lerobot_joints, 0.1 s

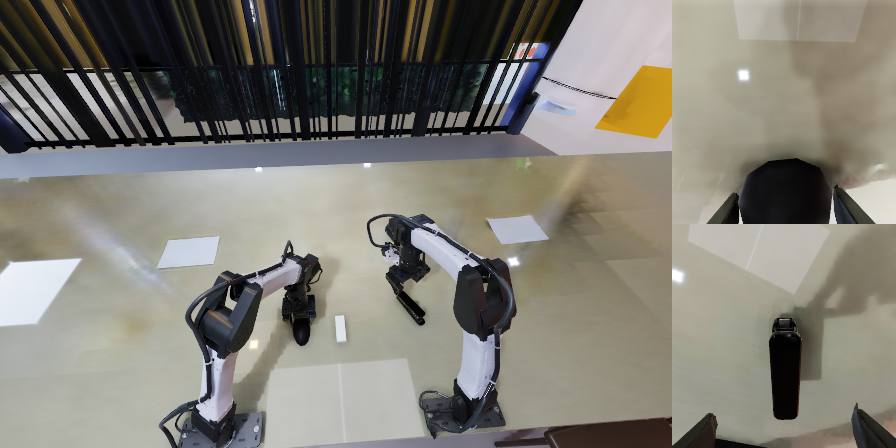R joints 16 114 95 -81 4 -12, 329 -227 105, -14 -9 -99, 47 -88 2, 80. L joints -31 121 83 -66 9 -34, 267 118 16, -28 -1 -96, 6 -100 -1, 56. Camera -79 22 861, 67 -4 -74, -6 -100 0
{"right_j1.pos": 15.9, "right_j2.pos": 114.3, "right_j3.pos": 95.1, "right_j4.pos": -80.5, "right_j5.pos": 3.5, "right_j6.pos": -11.9, "right_grip.pos": 88, "left_j1.pos": -31.5, "left_j2.pos": 121.1, "left_j3.pos": 83.2, "left_j4.pos": -66.0, "left_j5.pos": 9.2, "left_j6.pos": -33.5, "left_grip.pos": 61}

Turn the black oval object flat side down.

{"right_j1.pos": 15.9, "right_j2.pos": 114.3, "right_j3.pos": 95.1, "right_j4.pos": -80.5, "right_j5.pos": 3.5, "right_j6.pos": -11.9, "right_grip.pos": 86, "left_j1.pos": -31.5, "left_j2.pos": 121.1, "left_j3.pos": 83.2, "left_j4.pos": -66.0, "left_j5.pos": 9.2, "left_j6.pos": -33.5, "left_grip.pos": 53}
